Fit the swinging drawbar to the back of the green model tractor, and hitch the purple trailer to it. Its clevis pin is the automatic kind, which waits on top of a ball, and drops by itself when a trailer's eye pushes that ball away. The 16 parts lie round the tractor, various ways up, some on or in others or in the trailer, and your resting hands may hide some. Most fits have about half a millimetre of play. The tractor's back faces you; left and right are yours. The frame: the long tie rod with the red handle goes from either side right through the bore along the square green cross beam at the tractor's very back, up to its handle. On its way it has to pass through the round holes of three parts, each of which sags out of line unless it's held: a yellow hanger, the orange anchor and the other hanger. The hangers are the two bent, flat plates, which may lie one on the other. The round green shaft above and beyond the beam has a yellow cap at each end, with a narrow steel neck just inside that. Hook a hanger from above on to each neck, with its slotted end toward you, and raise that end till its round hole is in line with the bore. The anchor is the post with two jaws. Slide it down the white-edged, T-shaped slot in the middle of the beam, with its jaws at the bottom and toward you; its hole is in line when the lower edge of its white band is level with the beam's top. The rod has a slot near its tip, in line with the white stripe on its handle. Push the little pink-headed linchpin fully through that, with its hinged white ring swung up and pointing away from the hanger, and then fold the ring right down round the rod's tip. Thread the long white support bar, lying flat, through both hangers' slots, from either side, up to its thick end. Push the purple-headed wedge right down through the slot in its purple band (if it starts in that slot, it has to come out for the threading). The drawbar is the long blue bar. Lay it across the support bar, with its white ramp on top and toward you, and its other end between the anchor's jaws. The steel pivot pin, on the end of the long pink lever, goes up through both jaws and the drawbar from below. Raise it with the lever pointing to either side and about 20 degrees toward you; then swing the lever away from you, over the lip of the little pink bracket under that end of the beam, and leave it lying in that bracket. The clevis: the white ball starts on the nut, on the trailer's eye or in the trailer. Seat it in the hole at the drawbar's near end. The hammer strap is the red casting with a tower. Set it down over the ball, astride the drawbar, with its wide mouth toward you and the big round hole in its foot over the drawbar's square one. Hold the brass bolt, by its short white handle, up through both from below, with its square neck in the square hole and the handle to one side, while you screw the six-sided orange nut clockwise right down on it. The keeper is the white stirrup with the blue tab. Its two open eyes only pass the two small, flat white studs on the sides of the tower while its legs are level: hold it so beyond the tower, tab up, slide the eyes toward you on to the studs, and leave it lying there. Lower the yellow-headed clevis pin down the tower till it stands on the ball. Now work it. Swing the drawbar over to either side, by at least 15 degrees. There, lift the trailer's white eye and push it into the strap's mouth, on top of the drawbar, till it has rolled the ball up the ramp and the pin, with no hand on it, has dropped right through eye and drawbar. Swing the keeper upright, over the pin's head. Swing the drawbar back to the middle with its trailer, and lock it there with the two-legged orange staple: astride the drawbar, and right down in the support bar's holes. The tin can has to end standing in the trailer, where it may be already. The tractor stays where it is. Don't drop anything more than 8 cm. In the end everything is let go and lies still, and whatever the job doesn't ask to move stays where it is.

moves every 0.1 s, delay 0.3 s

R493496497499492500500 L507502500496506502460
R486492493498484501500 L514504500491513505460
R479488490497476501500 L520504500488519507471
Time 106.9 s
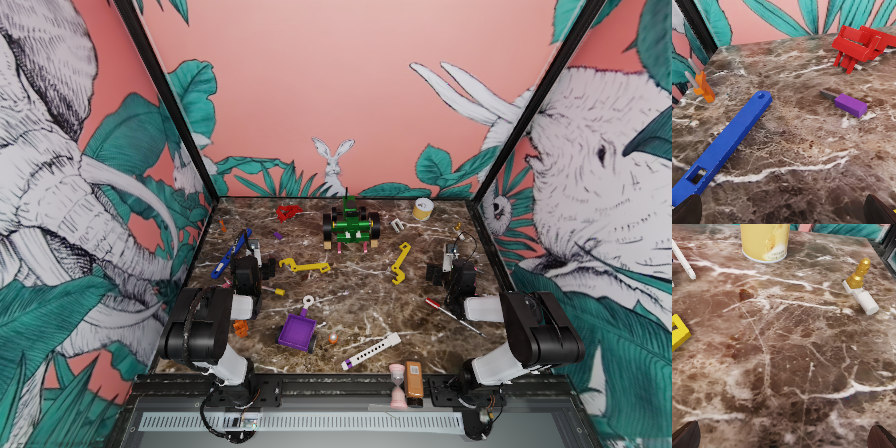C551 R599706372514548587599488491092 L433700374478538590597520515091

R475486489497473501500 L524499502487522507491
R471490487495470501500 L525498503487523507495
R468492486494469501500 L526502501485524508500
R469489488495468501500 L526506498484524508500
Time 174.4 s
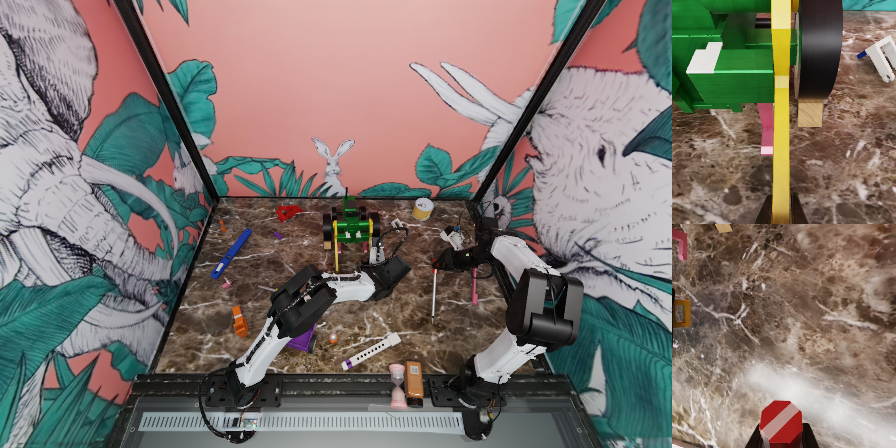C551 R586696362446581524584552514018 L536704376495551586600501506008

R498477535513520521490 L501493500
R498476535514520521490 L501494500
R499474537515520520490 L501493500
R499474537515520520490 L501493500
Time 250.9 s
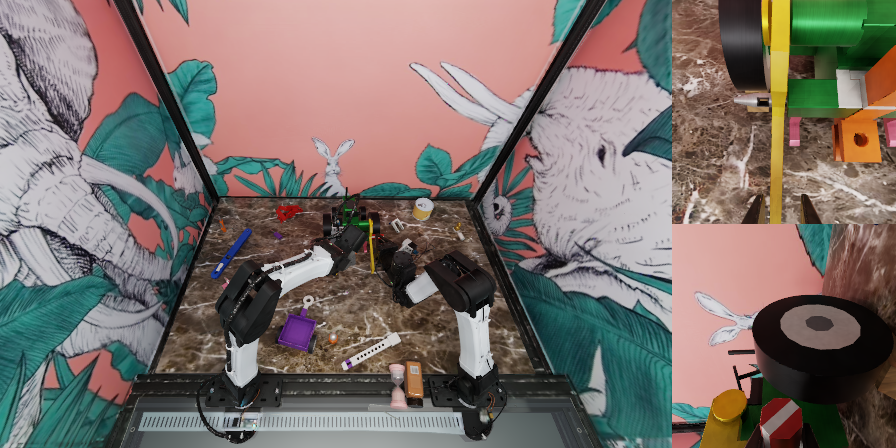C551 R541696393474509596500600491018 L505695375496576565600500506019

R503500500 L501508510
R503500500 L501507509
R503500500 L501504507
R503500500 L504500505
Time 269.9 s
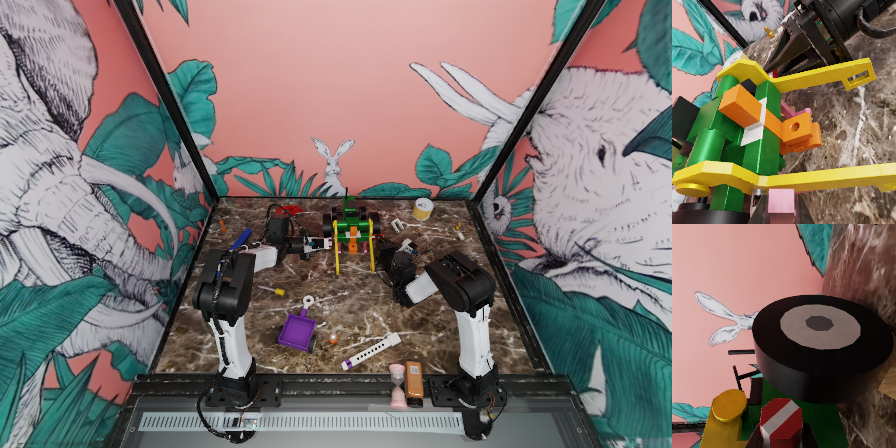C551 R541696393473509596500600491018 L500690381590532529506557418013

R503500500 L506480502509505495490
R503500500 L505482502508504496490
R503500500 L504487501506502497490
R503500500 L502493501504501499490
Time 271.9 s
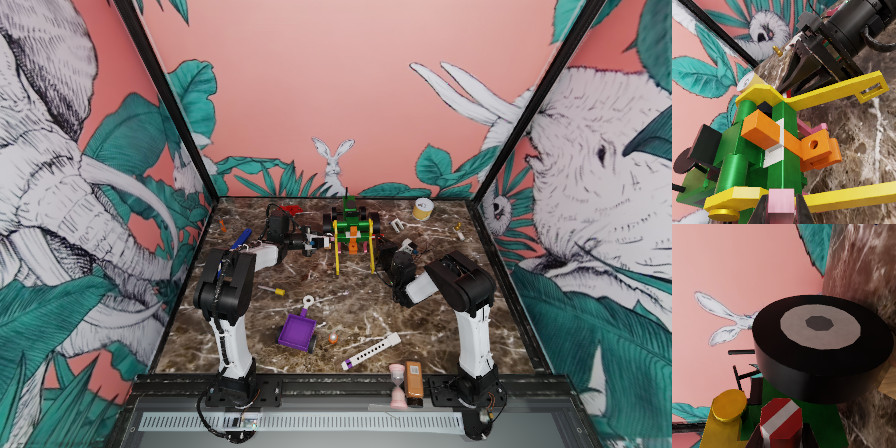C551 R541696393473509596500600491018 L502685382593526528504566425013

R503500500
R503500500
R503500500
R503500500
R503500500 L500503501
R503500500 L500504502
R503500500 L500504502
R503500500 L500501502
R503500500
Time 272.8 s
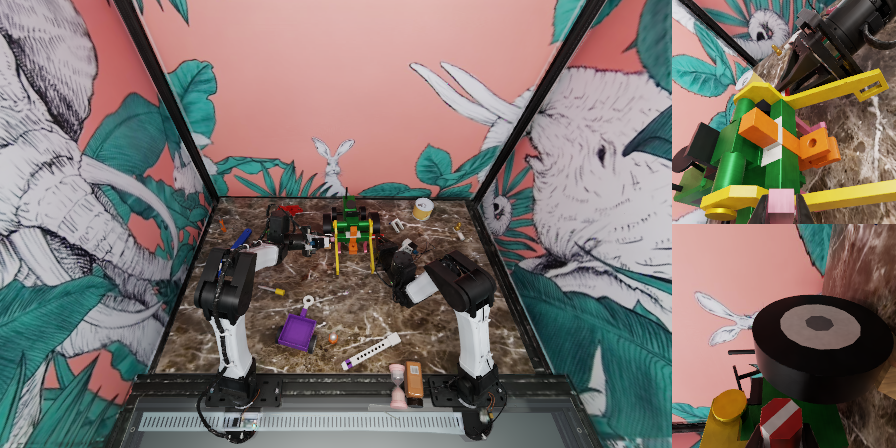C551 R541696393473509596500600491018 L502686382592526528504565424013

R503500500
R503500500
R503500500
R503500500
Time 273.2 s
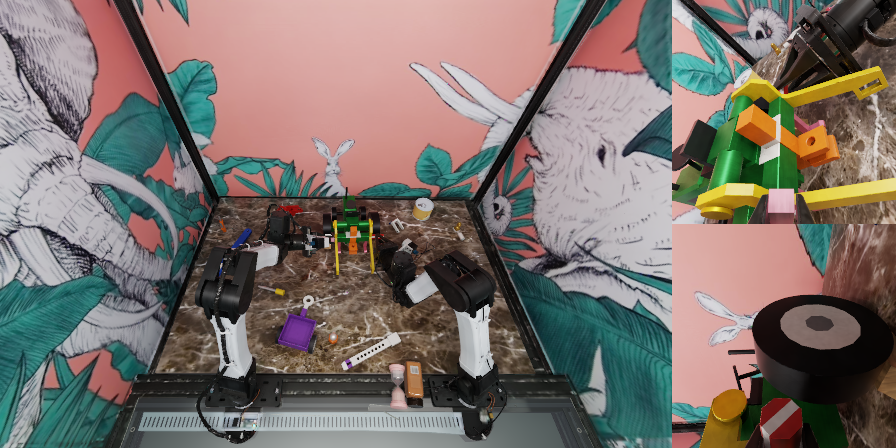C551 R541696393473509596500600491018 L502686383592526528504565424013

R503500500
R503500500
R503500500
R503500500
R503500500
R503500500
R503500500 L500502501
R503500500 L500504503
R503500500 L499504503
R503500500 L499502501
R503500500
R503500500
R503500500
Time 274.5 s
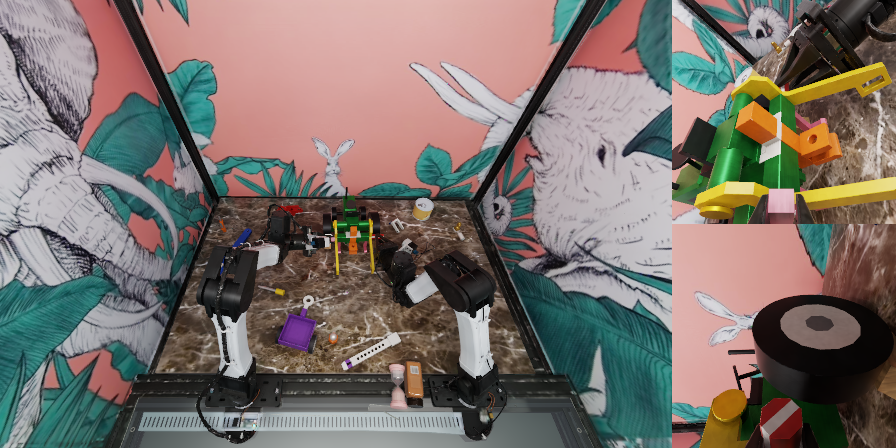C551 R541696393473509596500600491018 L502687384592526528504565424013

R503500500
R503500500
R503500500
R503500500
R503500500
R503500500
R503500500
R503500500
R503500500 L500503501
R503500500 L500505503
R503500500 L500505503
R503500500 L500507505
R503500500 L500508506
R503500500 L500507506
R503500500 L500508506
R503500500 L500508506
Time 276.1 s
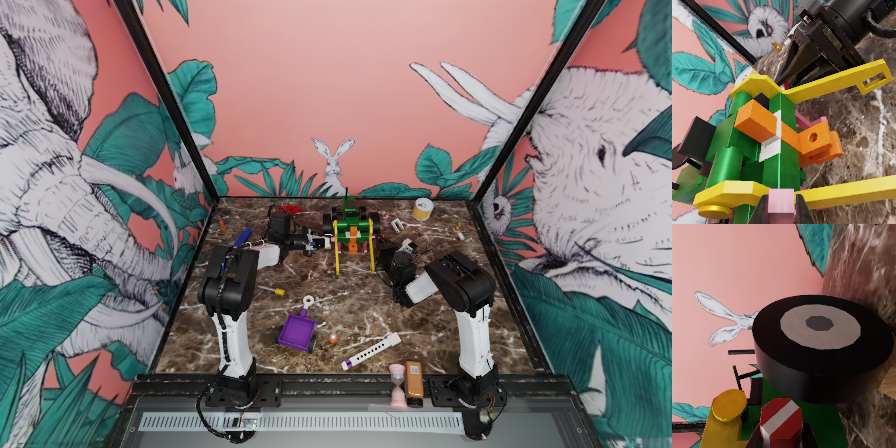C551 R541696393473509596500600491018 L502688384592526528504566425013

R503500500 L500507505
R503500500 L500505503
R503500500 L500504502
R503500500 L500503502
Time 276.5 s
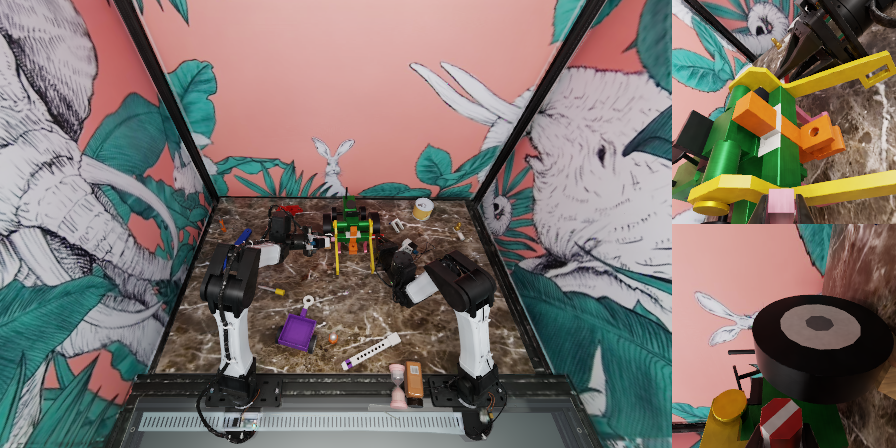C551 R541696393473509596500600491018 L502690386592526528504566425013

R503500500 L500503501
R503500500 L500503501
R503500500 L500503501
R503500500 L500503501
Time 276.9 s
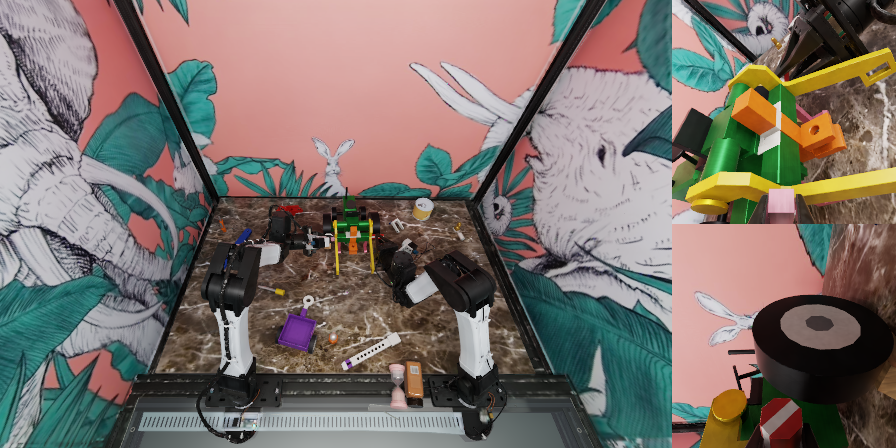C551 R541696393473509596500600491018 L502690386593526528504566425013

R503500500 L500503501
R503500500 L500502501
R503500500 L500502501
R503500500 L500502501
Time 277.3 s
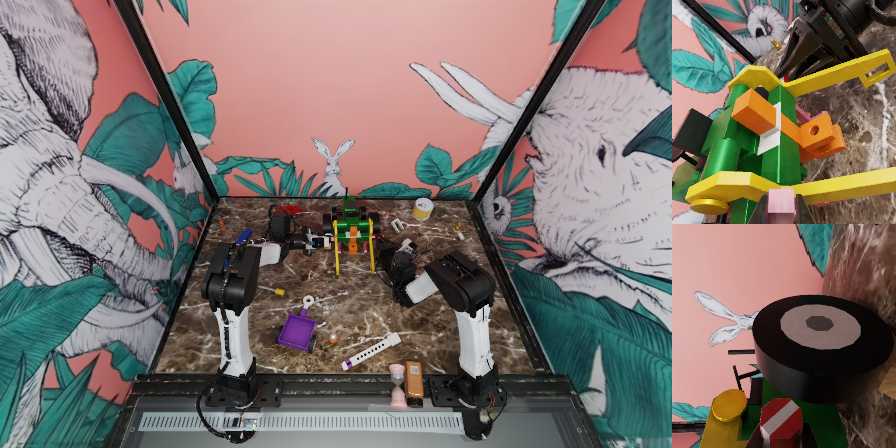C551 R541696393473509596500600491018 L502690386593525527504566425013

R503500500 L499502501
R503500500 L499502501
R503500500 L499502501499499500514
R503500500 L500502501499499500512
R503500500 L500502501499499500510
R503500500 L501497499
R503500500 L501493498
R503500500 L500493498
R503500500 L491491495
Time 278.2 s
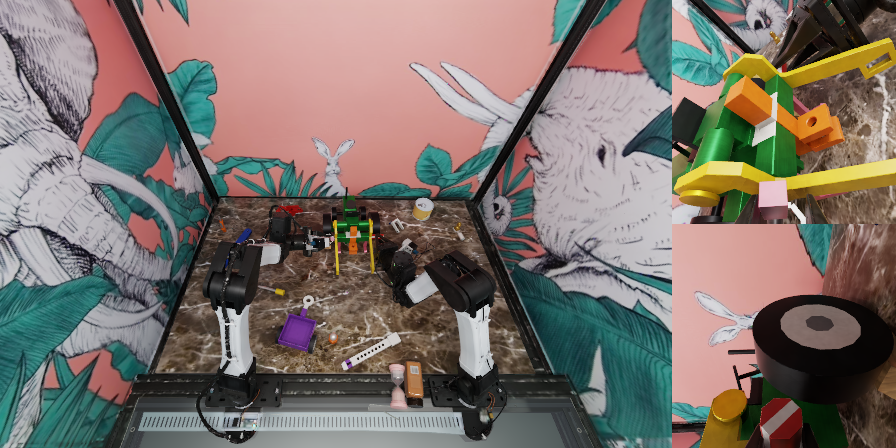C551 R541696393473509596500600491018 L502693387592527528505565424024

R503500500 L481488493
R503500500 L479479491501500501500
R503500500 L480469489501499503500
R503500500 L498483493502497507500
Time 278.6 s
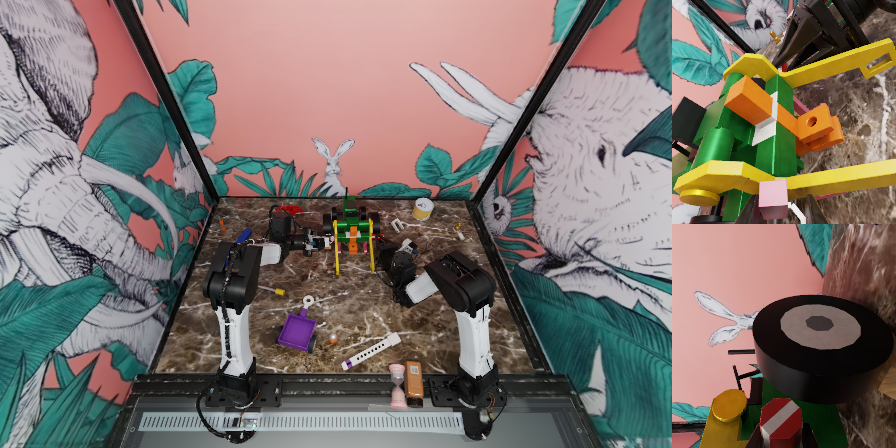C551 R541696393473509596500600491018 L501693387592527528505564423024

R503500500 L513504498502495509500
R503500500 L513515502501494508500
R503500500 L507518503500496506500
R503500500 L495517507499496503500
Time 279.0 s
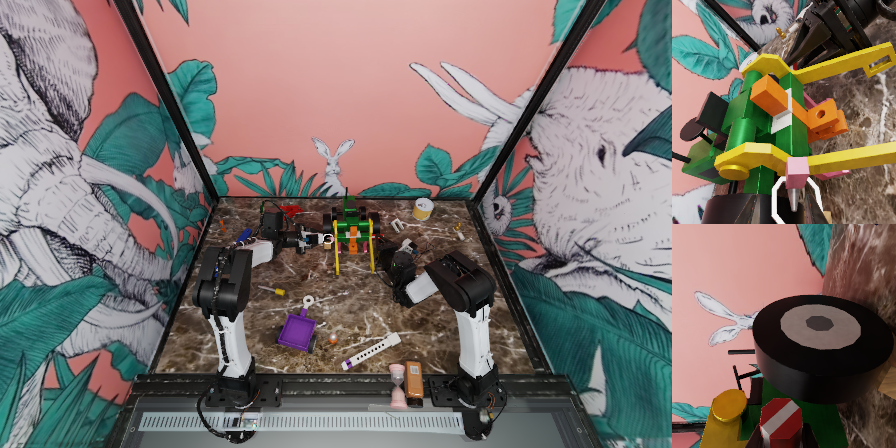C551 R541696393473509596500600491018 L496687386590530532506564424024

R503500500 L490519510499497502500
R503500500 L489520512
R503500500 L493516514
R503500500 L498511515503500501500
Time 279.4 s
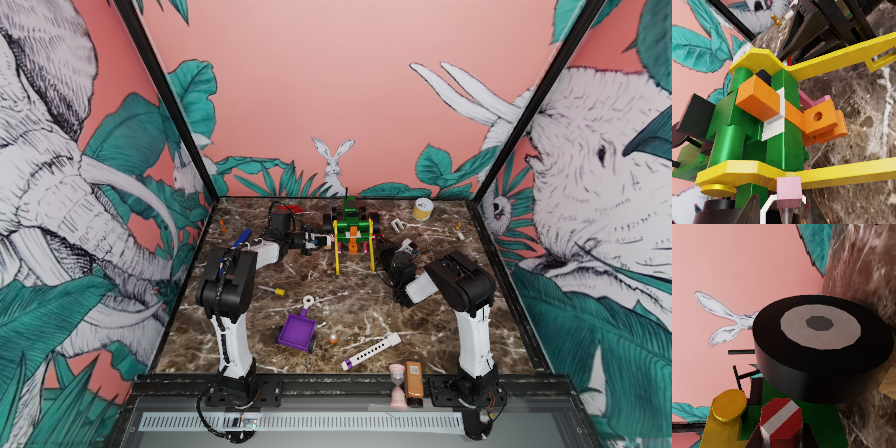C551 R541696393473509596500600491018 L500690387587535534504564424024

R503500500 L502509514504501500500
R503500500 L503507512505501500500
R503500500 L504505511505501500500
R503500500 L504501508505501500500
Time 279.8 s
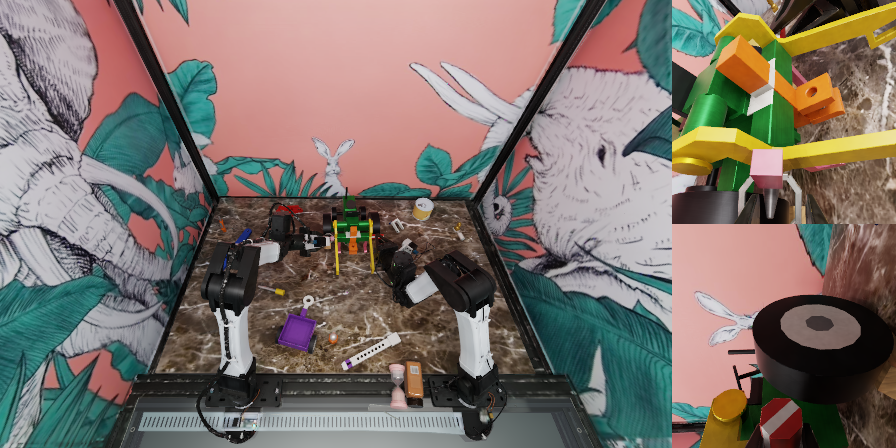C551 R541696393473509596500600491018 L499697389586537534505561421024

R503500500 L505501508504500500500
R503500500 L506501508504500500500
R503500500 L507502509504500500500
R503500500 L506502510504499501500
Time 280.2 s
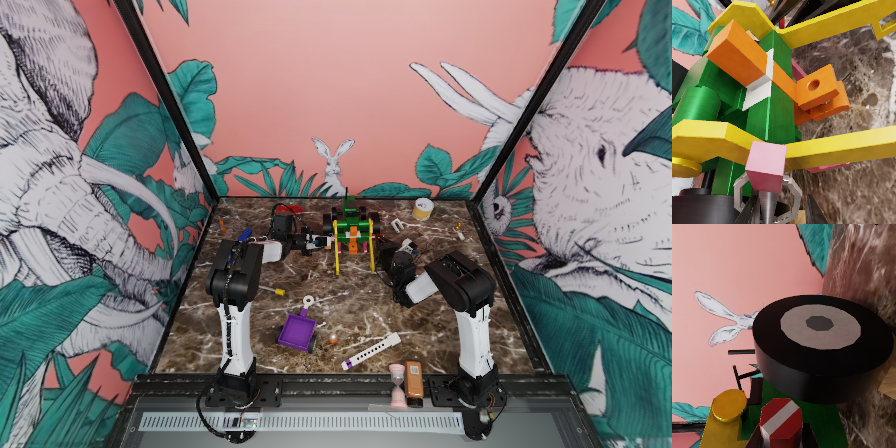C551 R541696393473509596500600491018 L500699391587537534505562422024

R503500500 L503501510503499501500
R503500500 L501500509503498501500
R503500500 L500500509503498501500
R503500500 L500500509504498501500
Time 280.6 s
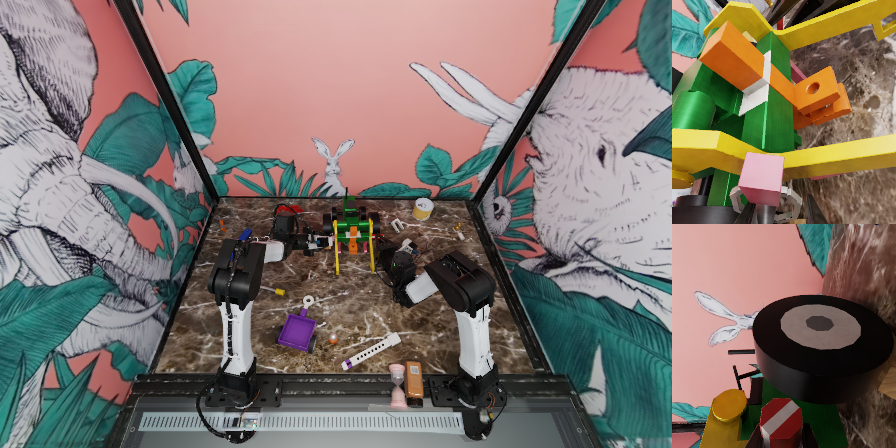C551 R541696393473509596500600491018 L501700392587536533504562422024

R503500500 L500500509504498501500
R503500500 L500500509504498501500
R503500500 L500499508504498501500
R503500500 L499499508503498501500
R503500500 L499499508503498501500
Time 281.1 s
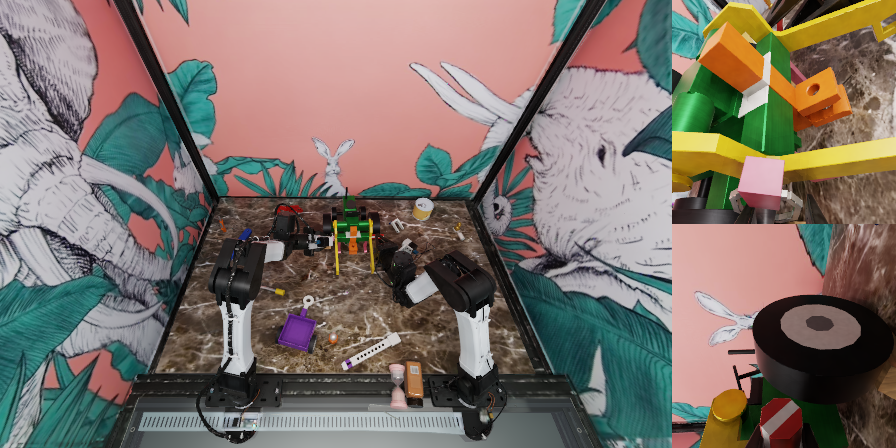C551 R541696393473509596500600491018 L502700392587536533504562422024

R503500500 L498499507503498501500
R503500500 L498499507503497501500
R503500500 L498499507503497501500
R503500500 L498499507503497501500
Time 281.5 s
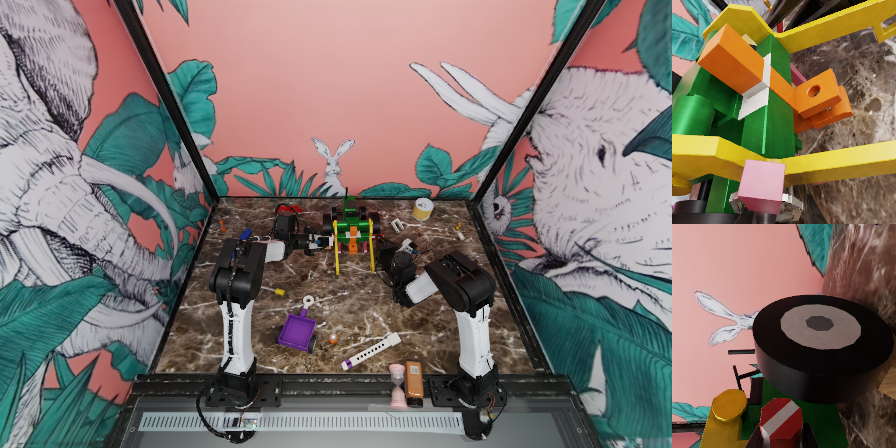C551 R541696393473509596500600491018 L502700392588535532503562422024

R503500500 L498499507503497501500
R503500500 L497499507503497502500
R503500500 L497499507503497502500
R503500500 L490497506503497502500
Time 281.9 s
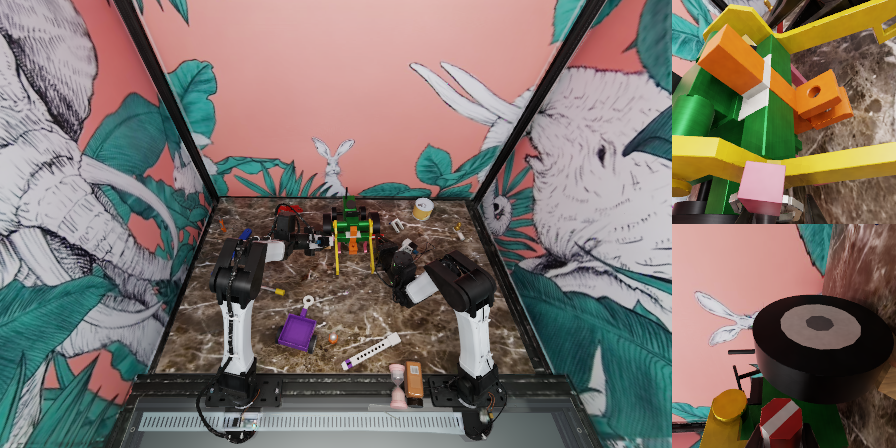C551 R541696393473509596500600491018 L502700392588535532504562422024

R503500500 L484496504503497502500
R503500500 L485495502503498502500
R503500500 L479488496503498502500
R503500500 L473481490503497502500
R503500500 L474482490502497501500
R503500500 L479483490
R503500500 L494489486499503499500
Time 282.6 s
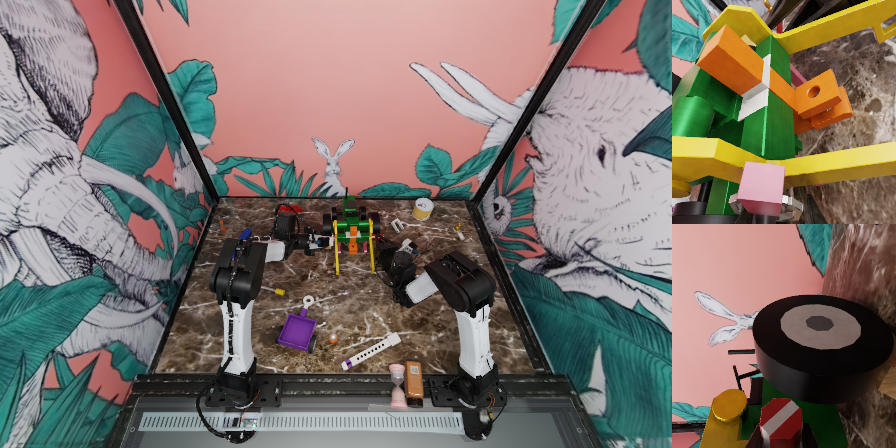C551 R541696393473509596500600491018 L501700392587536533503563423024

R503500500 L501494482497505499500
R503500500 L503495481497505498500
R503500500 L503494481497505498500
R503500500 L503494483497505498500
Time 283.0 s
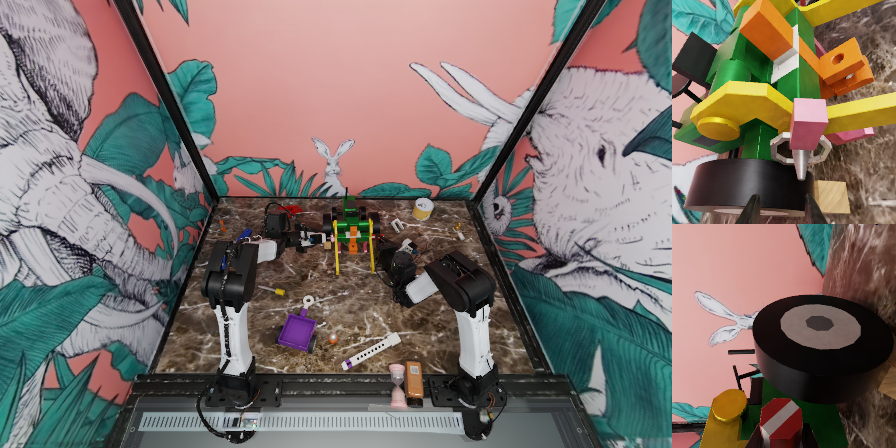C551 R541696393473509596500600491018 L494697395584536541507567426024

R503500500 L503493488498505498500
R503500500 L503496492499504498500
R503500500 L502500495
R503500500 L501501497
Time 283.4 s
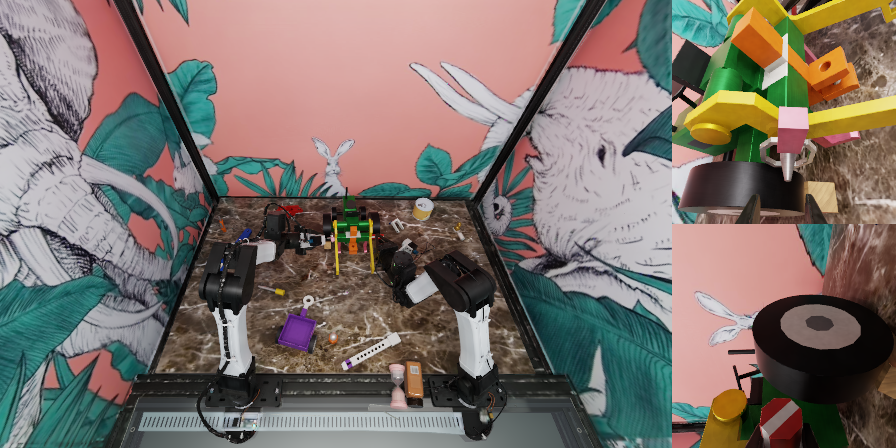C551 R541696393473509596500600491018 L494696392585537539506565425024

R502500500
R503500500
R502500500
R502500500
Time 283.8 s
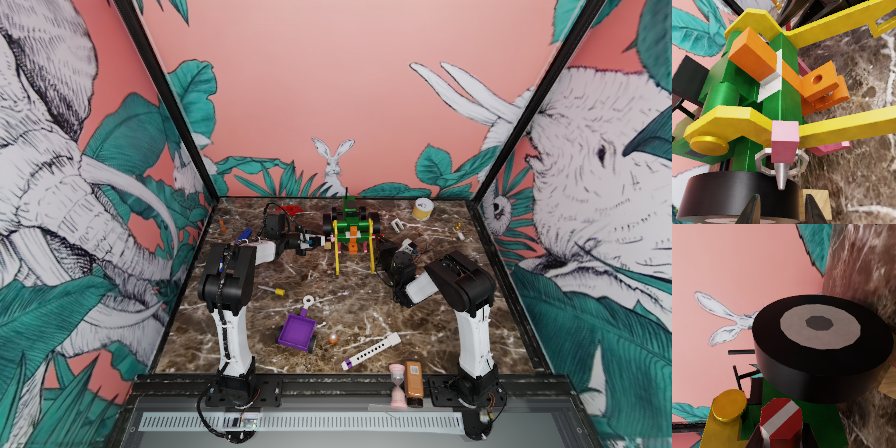C551 R541696393473509596500600491018 L495695390586536536505565424024

R502500500 L500505505500499500487
R502500500 L500509509500500500487
R502500500 L504512511500500500493
R502500500 L507515513
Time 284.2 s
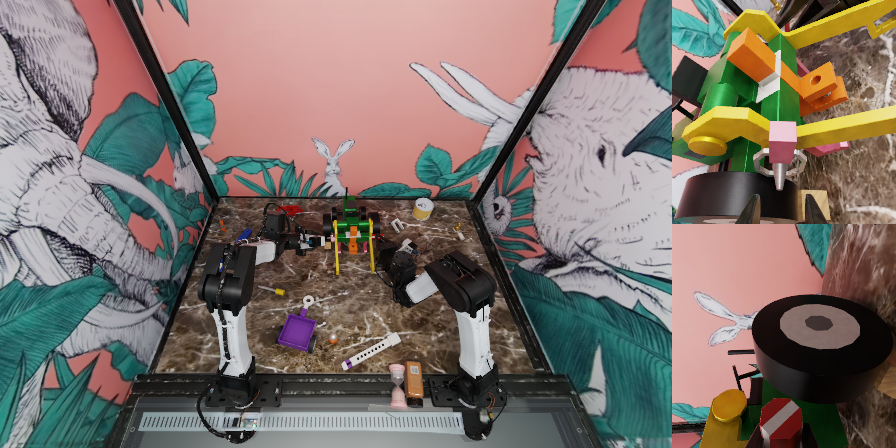C551 R541696393473509596500600491018 L495695390586536536505565424021

R502500500 L510515513
R502500500 L512512511
R502500500 L513508511
R502500500 L512508511
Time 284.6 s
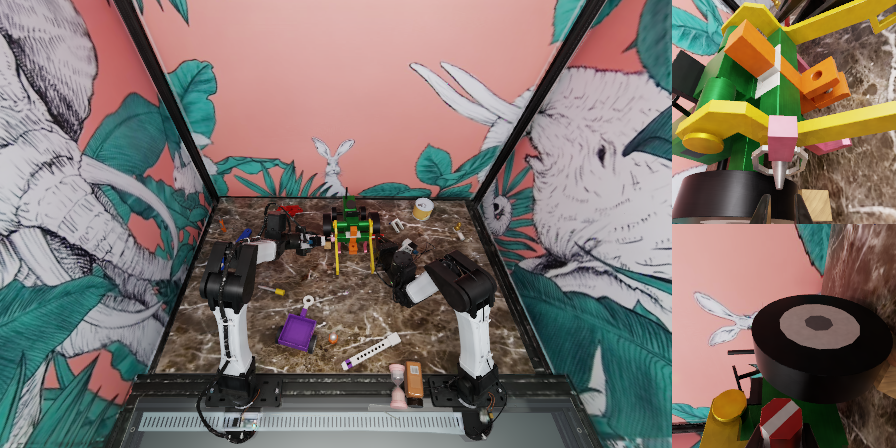C551 R541696393473509596500600491018 L495697391587536535504564424012

L509509510
L507510510
L507511509498497501500
L508511510
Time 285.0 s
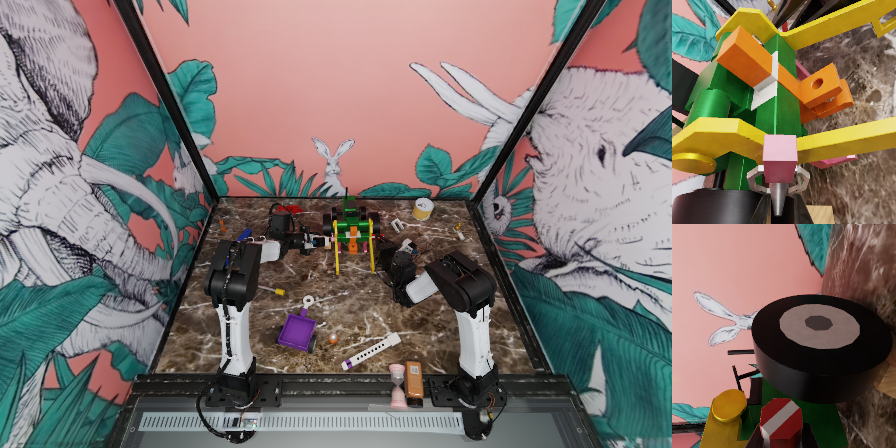C551 R541696393473509596500600490018 L499697392587535534503566425012

L509511509
L506511509
L504510509
L502511509
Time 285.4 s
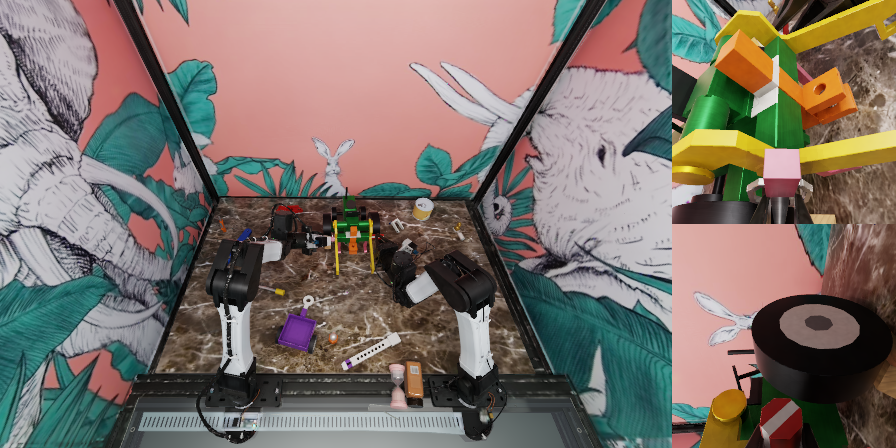C551 R541696393473509596500600490018 L500697392587535534503566425012

L502511509
L502510509
L502510508
L502508507
L500506505
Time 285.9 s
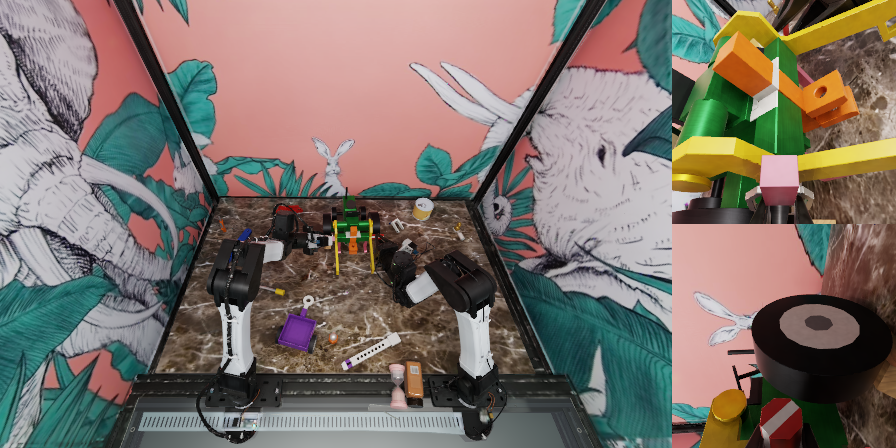C551 R541696393473509596500600490018 L501698392587535534504565424012

L499505504
L500505502
L500504501
L500504501
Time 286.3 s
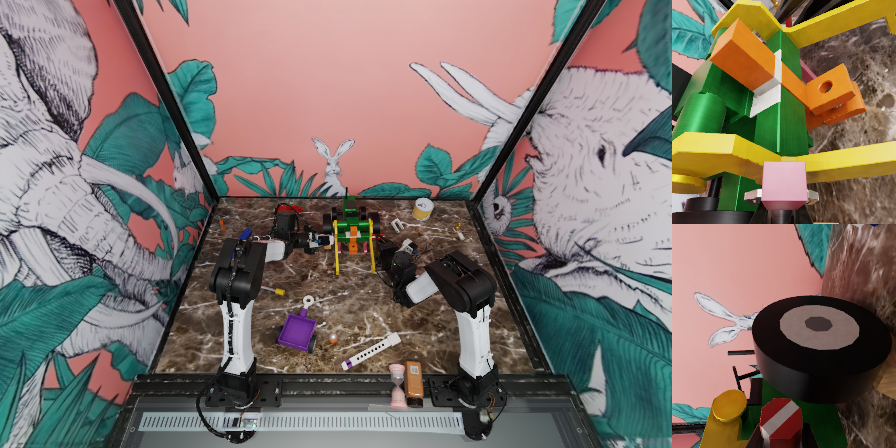C551 R541696393474509596500600491018 L502699394587535535504565424011

L500503500
L500503500
L500502500
L500502500
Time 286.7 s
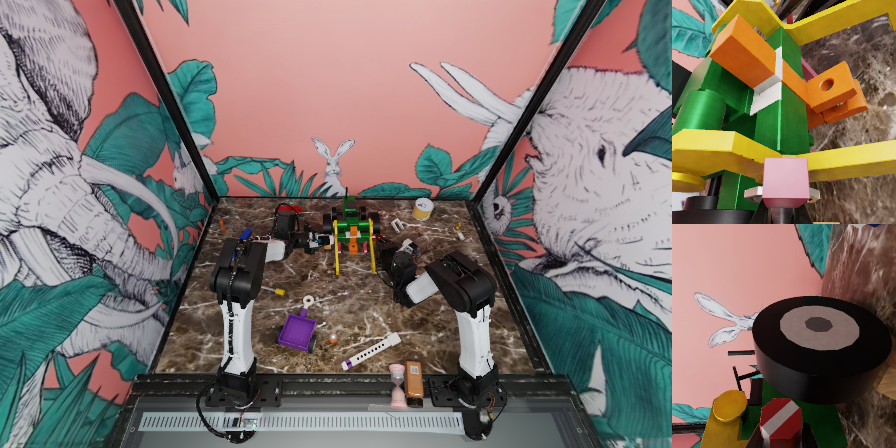C551 R541696393474509596500600491018 L502699394587535535505565424011

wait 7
R498500500 L492500498
R497500499 L483498496
R497500499 L473493491
R497500499 L465487485500500501500
R497500499 L462486488500500508529
R497500499 L466480492501502514529
R497500499500499501514 L473478497502504520515
R497500499500499501512 L474482500502503523500
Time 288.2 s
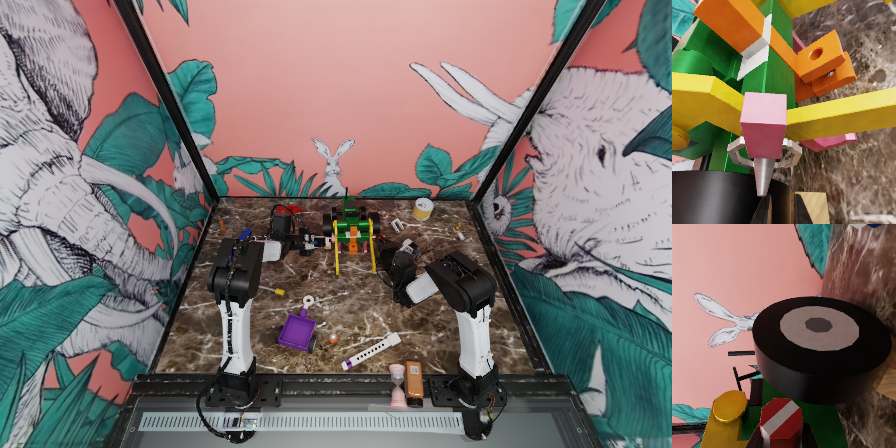C551 R541696393474509596500600491018 L495703393584540537505562422018

R497500499500499501510 L472488497500503525500
R500495502 L471493494498502526500
R500495502 L470493495498502527500
R500495502 L469495496497501527500
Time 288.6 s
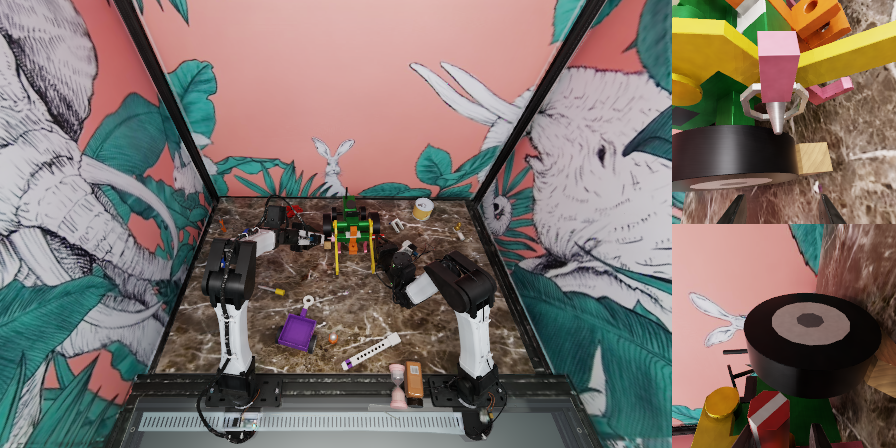C551 R540697393474511596499599489029 L488702396575556536492562422040

R503495492 L470499496496501527500
R506494482 L469503496495501527500
R509485471504497498525 L471508494494501527500
R511476466506495495525 L472509493493501527500
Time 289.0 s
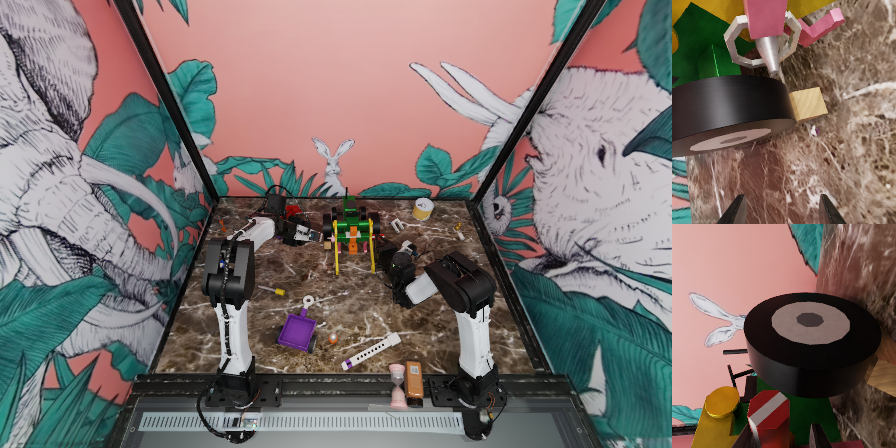C551 R540697392474511596499599489029 L480701399556574537476557422040

R509459472512490493514 L472507494494501526500
R505444479519486491500 L471504496495501526500
R503445483522483490500 L470503497495500526500
R504451482522482488500 L470502497495500527500
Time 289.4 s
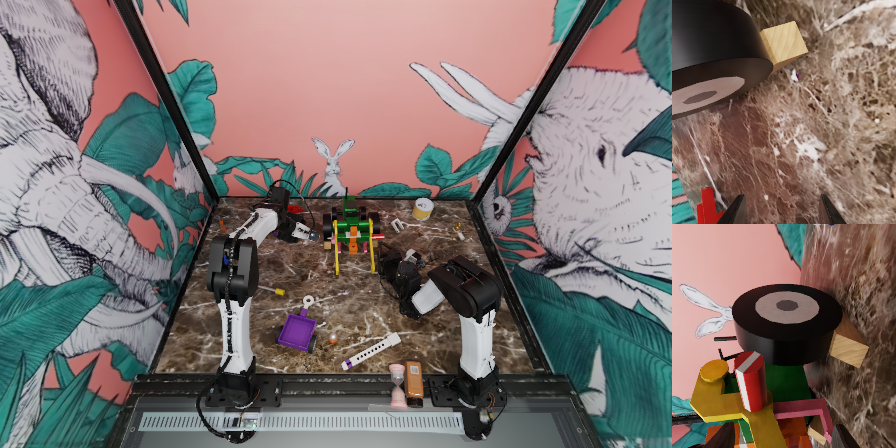C551 R543699382470515594504599485053 L472703401533588535463546420040

R503458480522481487500 L470502498495500527500
R501459478522480486500 L469502497494500527500
R500460477523480486500 L469501497494500527500
R500462476523479486500 L468500497494500527500
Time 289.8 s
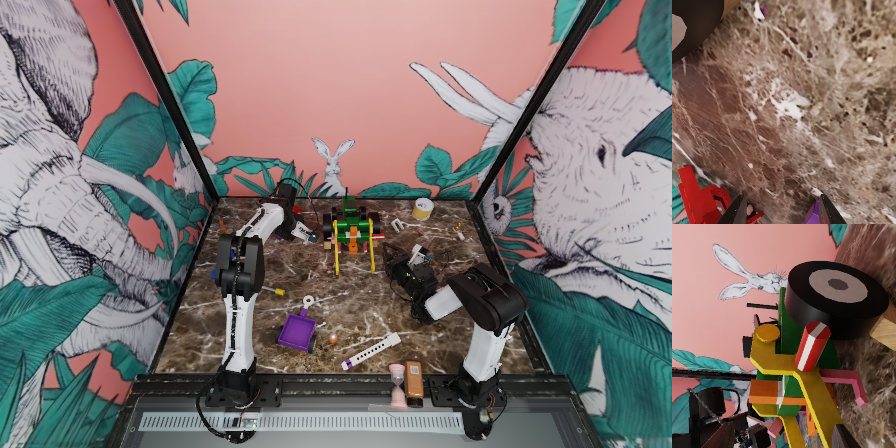C551 R544689376456507589515599499053 L465706403507594533453533418040

R500467474523479486500 L468499497494500527500
R500471474522479485500 L468498497494500527500
R500476473521479485500 L476497495495500519500
R500479472521479484500 L483495493496500512500
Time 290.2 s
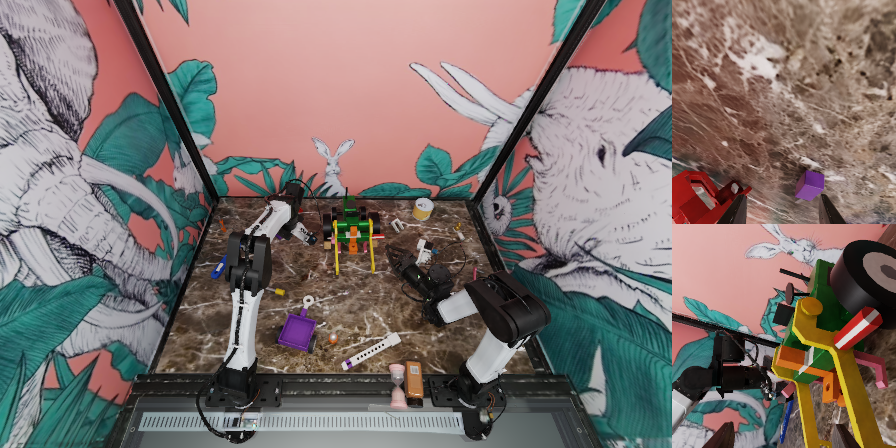C551 R545682369439501579525595518053 L458708406481593531447517417040

R501484472520479484500 L489493492496501505500
R501488471520479484500 L493491493497501502500
R501491471519479484500 L496493494497501500500
R502493471519479484500 L496494493497501500500
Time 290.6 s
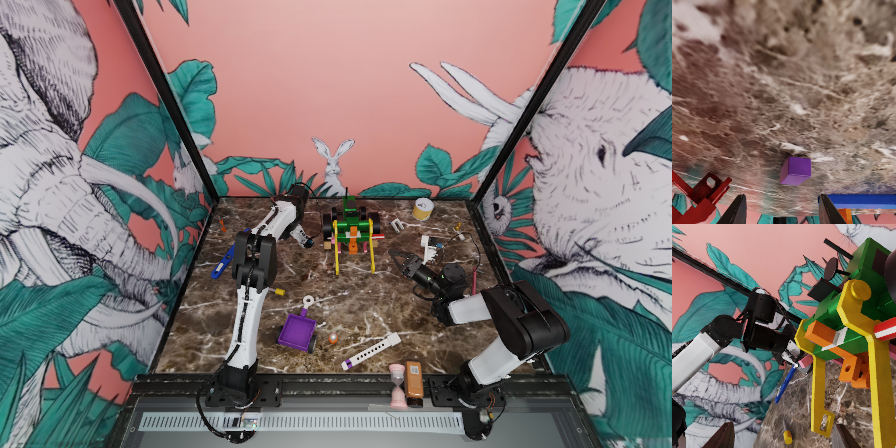C551 R546676362424498566531587539053 L452710407464589528446505416040

R502494471519479485500 L497494495
R503495472519479485500 L498494496
R503497474519479485500 L500494498
R504496475520479485500 L501494500
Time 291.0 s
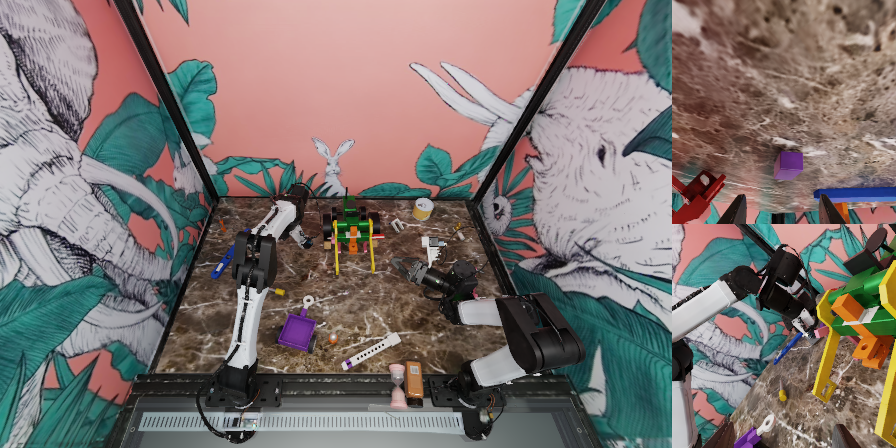C551 R546675354413501549533575557053 L451709406462589527445502416040

R504499475520479485500 L501494501
R505503473518479485500 L501494501
R505508472517479486500 L501494501
R506512469515479486500 L501494501
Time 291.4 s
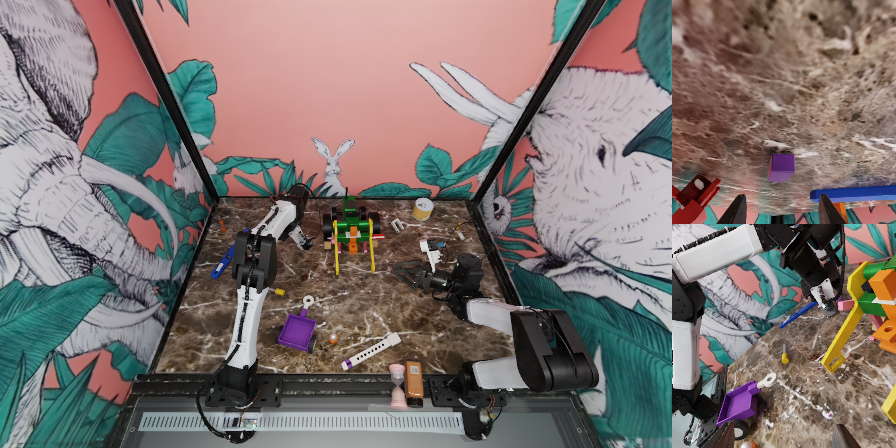C551 R547675347405508531529560574053 L451709405462589525445500417040

R506515465514478486500 L500494501
R506517462513478486500 L500495501
R507518459514477486500 L500497501
R508517459516477486500
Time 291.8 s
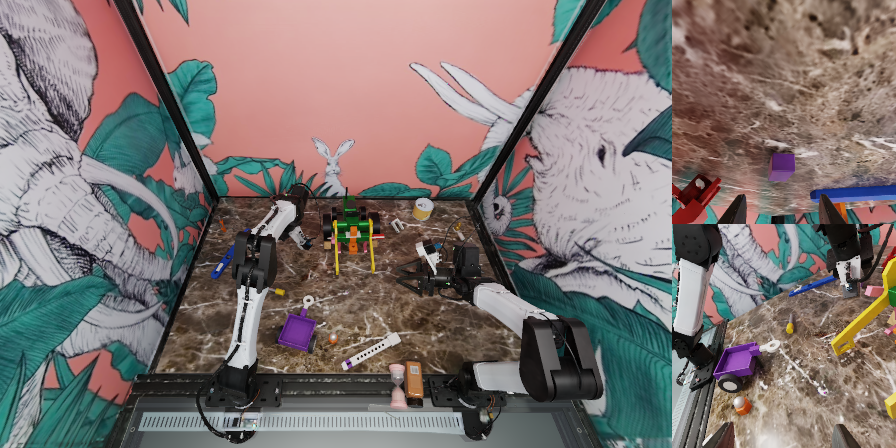C551 R548676342403519514521542588053 L451709405462589525445500417040

R509518460516477485500
R509518462516478485500 L500502500
R509519466516478485500 L500502500
R507520469515478486500 L500502500
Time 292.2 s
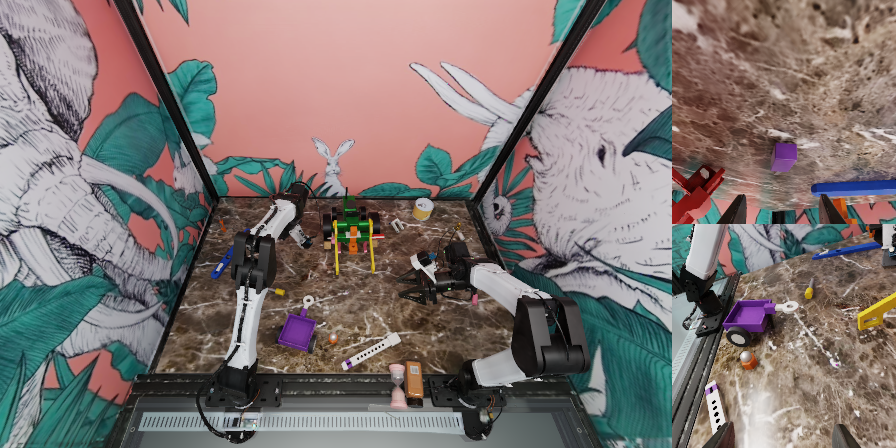C551 R549683334405531498507528596053 L451707405462589526445501417040

R507522471515478485500 L500502500
R508525472514479485500 L500502500
R509529471513480485500 L500502500
R510529472511482486500 L500502500
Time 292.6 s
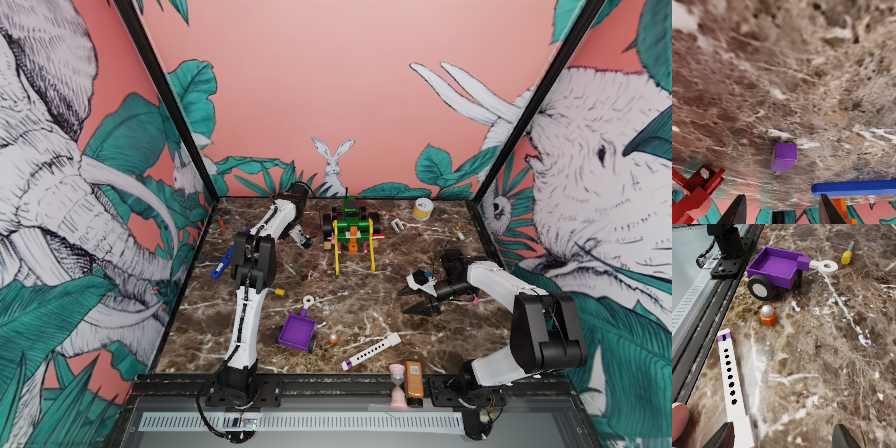C551 R550689325412546486490512599053 L451707405462589527445501417040

R509522480510486489500 L500502500
R507518487510489492500 L500502500
R506516491509492494500 L500502500
R505514492507493495500 L500502500
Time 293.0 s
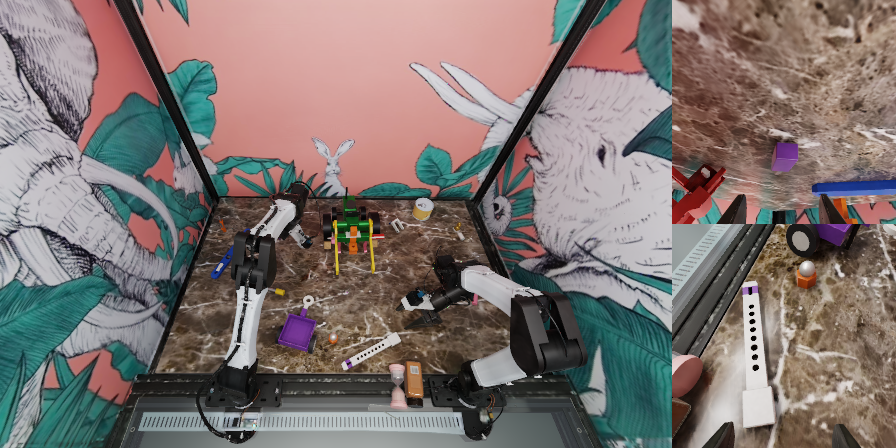C551 R552698316424559475471504596053 L451707405462589527445502417040

R504512494506494495500 L500502500
R503509495505495496500 L500502500
R503508495504496497500
R503507495504496497500
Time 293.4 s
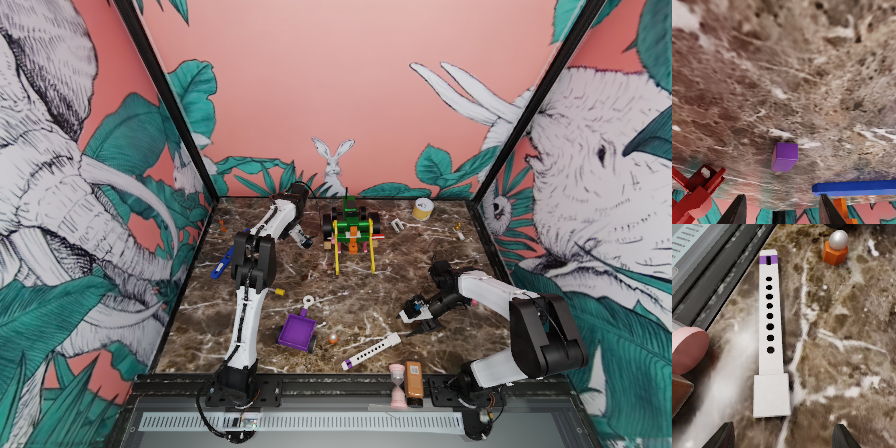C551 R553704313430566473463499593053 L451707405462589527445502417040

R503506495504496497500
R503506495503496498500
R503503495502498498500
R502501497
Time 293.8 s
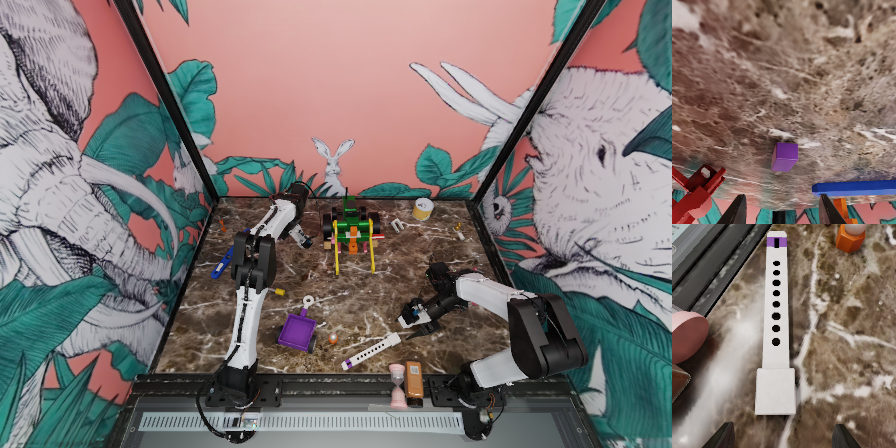C551 R553707312433569473459497591053 L451707405462589527445502417040

R502499497
R502498497
R502498497
R502497497
